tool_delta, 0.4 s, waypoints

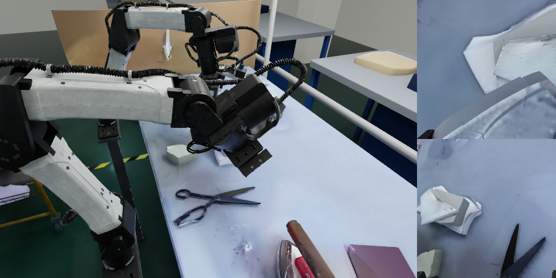R 81 355 469, 36 66 66, 56 41 -72, 94. L 25 395 795, 21 98 1, -28 6 -96, 80. Camera 570, 0 59 81, 100 0 0

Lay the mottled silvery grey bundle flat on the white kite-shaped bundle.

R500500500501500499499 L531554546490497551496
